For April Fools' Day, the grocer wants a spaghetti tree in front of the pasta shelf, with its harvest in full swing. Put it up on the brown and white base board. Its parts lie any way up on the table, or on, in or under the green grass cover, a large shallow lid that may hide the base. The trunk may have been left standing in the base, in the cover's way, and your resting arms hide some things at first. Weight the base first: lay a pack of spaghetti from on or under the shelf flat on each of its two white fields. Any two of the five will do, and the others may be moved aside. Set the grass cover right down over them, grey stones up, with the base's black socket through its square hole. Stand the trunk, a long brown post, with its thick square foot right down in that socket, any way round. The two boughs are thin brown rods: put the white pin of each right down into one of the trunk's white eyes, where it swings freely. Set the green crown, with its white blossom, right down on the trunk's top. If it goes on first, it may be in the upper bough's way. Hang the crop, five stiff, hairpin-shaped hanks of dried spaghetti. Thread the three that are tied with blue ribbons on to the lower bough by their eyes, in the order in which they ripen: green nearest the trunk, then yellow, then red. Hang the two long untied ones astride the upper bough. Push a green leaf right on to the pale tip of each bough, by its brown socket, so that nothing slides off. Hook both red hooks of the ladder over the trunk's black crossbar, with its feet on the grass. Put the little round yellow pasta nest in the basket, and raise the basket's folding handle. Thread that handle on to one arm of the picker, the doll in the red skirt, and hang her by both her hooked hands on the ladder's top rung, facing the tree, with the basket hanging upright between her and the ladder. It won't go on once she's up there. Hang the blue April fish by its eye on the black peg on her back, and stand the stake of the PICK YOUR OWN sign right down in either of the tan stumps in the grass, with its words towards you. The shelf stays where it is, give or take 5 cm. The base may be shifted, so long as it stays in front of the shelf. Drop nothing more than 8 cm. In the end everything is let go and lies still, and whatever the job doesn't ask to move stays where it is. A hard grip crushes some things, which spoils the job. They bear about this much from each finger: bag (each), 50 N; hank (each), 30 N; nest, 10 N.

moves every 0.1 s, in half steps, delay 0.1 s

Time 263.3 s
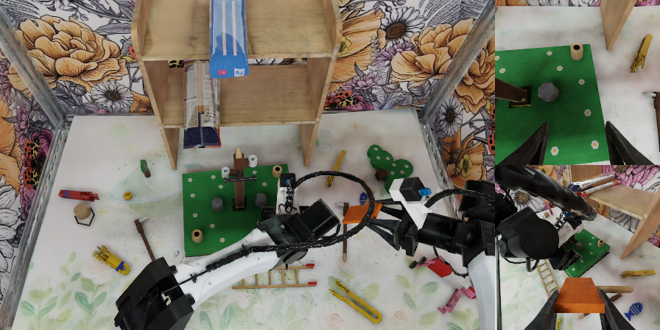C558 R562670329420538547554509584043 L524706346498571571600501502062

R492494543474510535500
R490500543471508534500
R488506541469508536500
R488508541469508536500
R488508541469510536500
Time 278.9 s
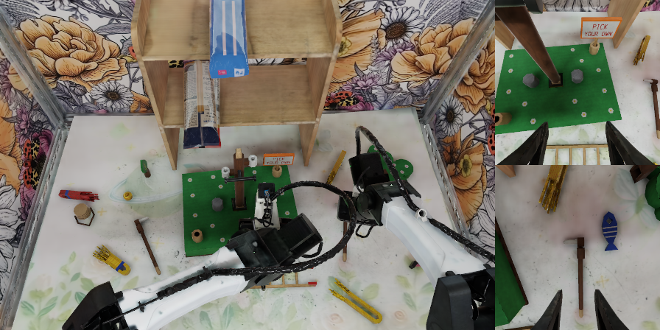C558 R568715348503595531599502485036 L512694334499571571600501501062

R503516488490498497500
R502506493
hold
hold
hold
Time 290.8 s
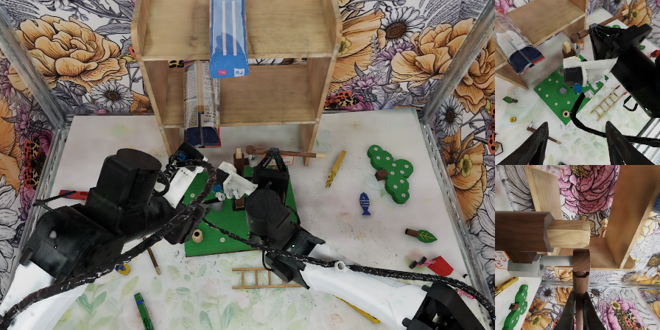C558 R515659359512503599498400503008 L479649324545570555577500437062

R510488497508500507500
R510488497506500505500
R510488497506500505500
R510488497506502505500
R510488497506502505500
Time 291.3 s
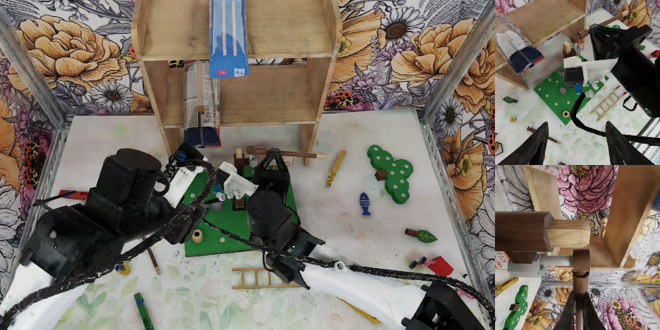C558 R516659359512502599499400503008 L479649324545570555577500437062

R508488497505502504500
R506488498
R503486498
R503488498
R503488498
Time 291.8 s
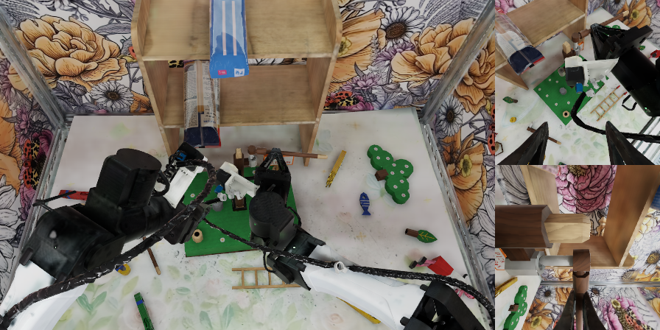C558 R516659359512501599499400501008 L479649324545570555577500437062

R503490498
R502494499
hold
hold
hold
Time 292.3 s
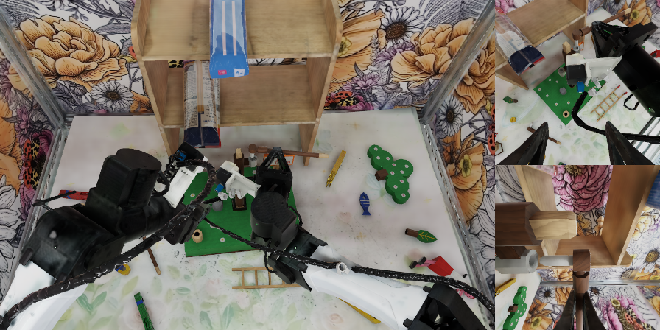C558 R517658358512500599501400500008 L479649324545570555577500437062

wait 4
R500504500
R500506500
R500508500497500500500
R498512501
R500514500
R500516500
R498518501496500498500
R497518502
R498518501
R498520501495500496500
R498524501495500496500
R497530502494500495500
R497528502494500495500
R497528502494500495500
R497526502494500495500
R497526502494500495500
R497526502494500495500
R497526502494500495500
R497526502495500496500
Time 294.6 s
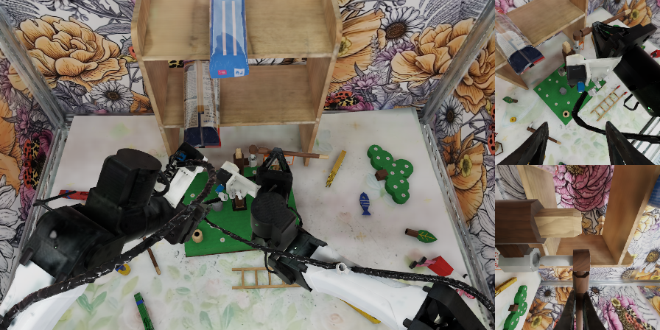C558 R517658358512501599500400501008 L479649324545570555577500437062

R497522502
R497518502
R498510501
hold
hold
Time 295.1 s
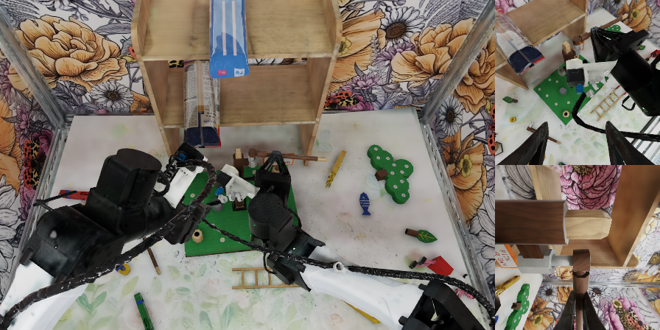C558 R517662358513503599499400503008 L479649324545570555577500437062

hold
R502498496506504501500
R505496494512508503500
R501502494511506502500
R498502497508504501500
R496500498506502501500
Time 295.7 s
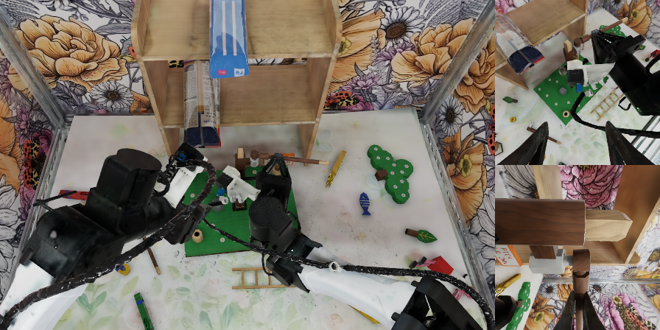C558 R518664358516501599498400501008 L479649324545570555577500437062

R495500496
R494504495503500498500
R491506494
R492502496
R492500496
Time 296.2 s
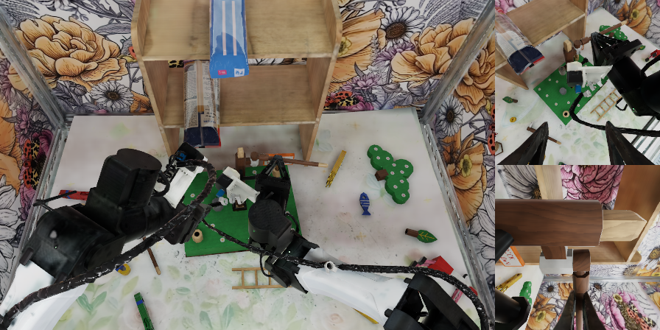C558 R518665358517500599499400500008 L479649324545570555577500437062

R495500496
R495500496
R495500496
R493500498
R493500498
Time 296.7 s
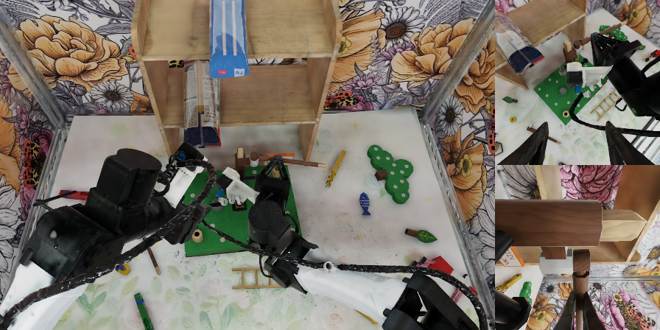C558 R518665358517499599499400499008 L479649324545570555577500437062

R496502498
hold
hold
hold
R500502500500500500523
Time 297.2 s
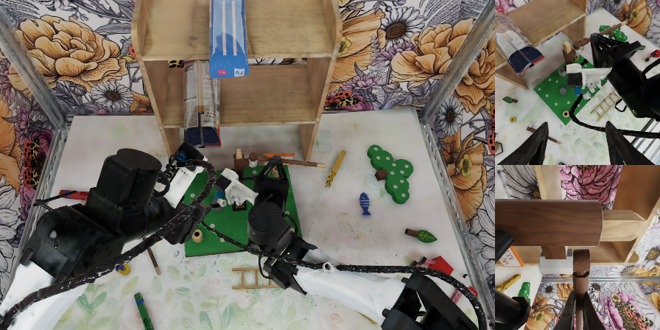C558 R517665358516499599498400499008 L479649324545570555577500437062

R500502500500500500523
R500500500498500501515
R500494500
R500494500
R500492500
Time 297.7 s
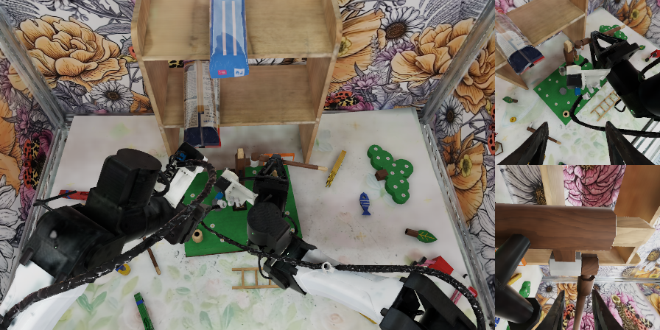C558 R517667358516499599496400500030 L479649324545570555577500437062

R500490500
R500490500
R500488500
R500488500
R500486500
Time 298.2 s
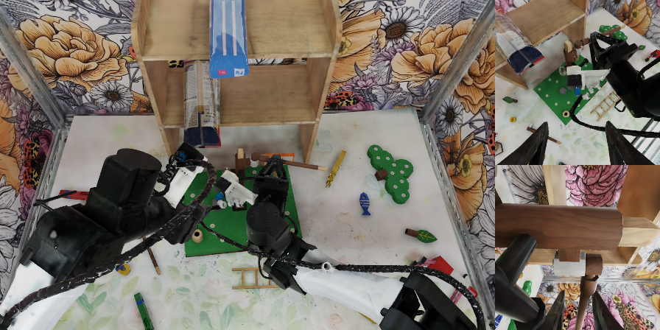C558 R517667358516500599497400501030 L479649324545570555577500437062

R500486500
R500490500
R502492499
R502494499
R502494499
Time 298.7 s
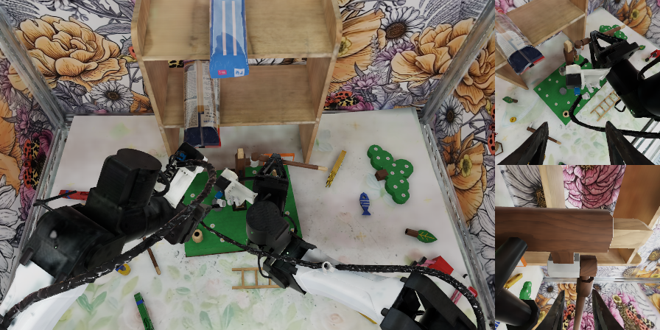C558 R517666358516500599498400500030 L479649324545570555577500437062

R502494499
R502494499
hold
hold
hold
hold
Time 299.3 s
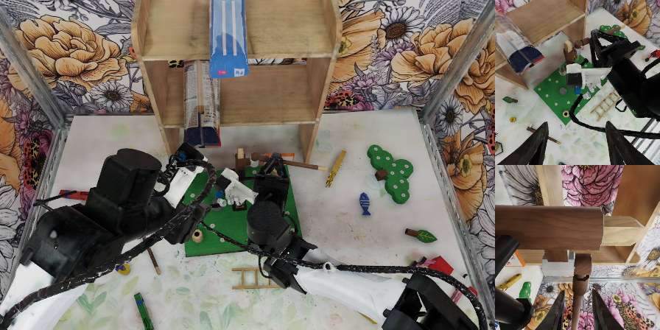C558 R517665358516500599498400500030 L479649324545570555577500437062

L489508498494490499495
L477516500487482500495
L469524498481476502491
L460530497477470502491
R503500478502504499500 L452536503472466503491
R506498455503508500500 L446536508471460502491
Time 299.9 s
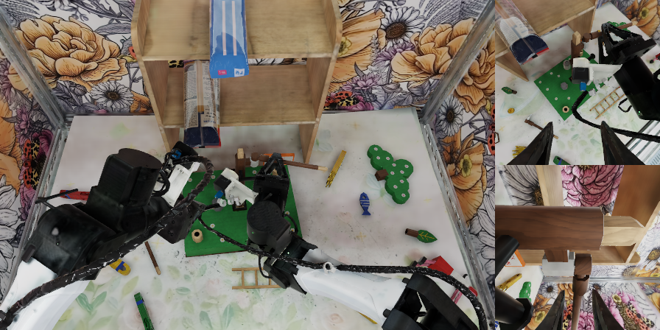C558 R517665358516500599498400500030 L476652325540574554583496444050

R502500436502508499500 L441540512471458502491
R502504429500506500500 L442542513471456502491
R500510437499504498500 L444548515473456500492
R502514446 L443558518473456498495
R502518459496502495500 L445570514472458499500
